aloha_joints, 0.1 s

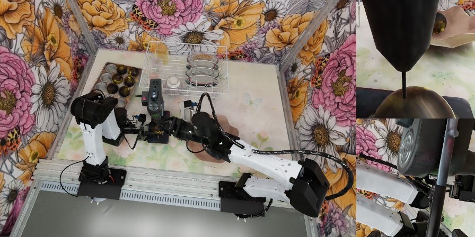R joints 58 69 42 8 -13 66, 176 50 229, 30 90 -32, 23 -40 -89, 61. L joints -12 118 16 78 67 19, 241 100 44, 17 -97 -17, -98 -18 6, 57. Camera -133 -23 895, 46 3 -89, 10 -99 2
[-0.203, 2.065, 0.272, 1.360, 1.170, 0.336, 0.61, 1.017, 1.201, 0.731, 0.132, -0.222, 1.151, 0.66]

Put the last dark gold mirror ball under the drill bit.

[-0.122, 1.896, 0.189, 1.196, 1.149, 0.401, 0.59, 0.948, 1.095, 0.787, -0.177, -0.255, 0.984, 0.75]
